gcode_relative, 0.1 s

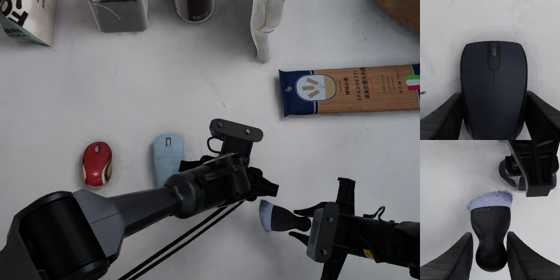R 174 -152 77, 26 65 -72, 97 -20 17, 28. L 263 -37 22, 26 -5 -96, -23 -97 -1, 53. Camera 20 -10 987, 31 1 -95, 3 -100 0

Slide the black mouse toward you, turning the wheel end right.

T1 G91 G1 X0.0 Y0.0 Z0.0 A0.0 B0.0 C0.0 S0.0
T2 G91 G1 X-0.2 Y0.9 Z0.2 A-0.2 B-0.1 C-3.1 S42.3
